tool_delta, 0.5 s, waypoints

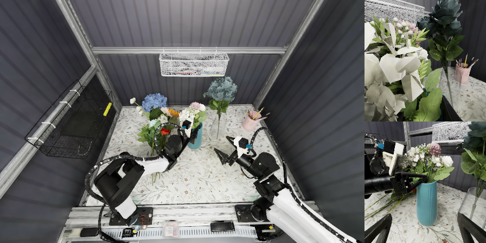R 191 557 313, -69 2 73, 73 0 69, 94. L 64 559 431, 55 -9 83, 83 0 -55, 44. Camera 790, 0 78 63, 100 0 0

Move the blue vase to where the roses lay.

R500500500500500500501 L525501416499502501501
